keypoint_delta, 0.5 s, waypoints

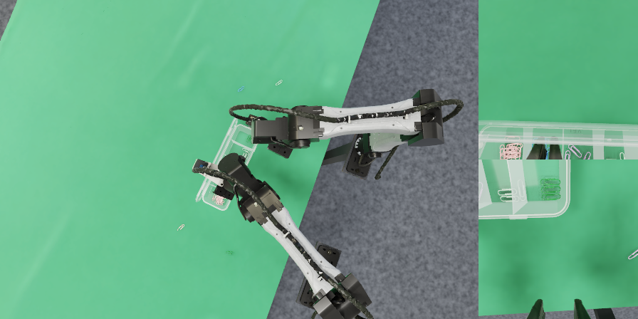R 117 828 124, -5 100 1, 45 1 89, 26. L -77 820 29, -58 77 25, 41 1 91, 7. Camera 961, 0 100 8, 100 0 0

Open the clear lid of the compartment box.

R500500500502500504498500496 L500499501496498499499499507
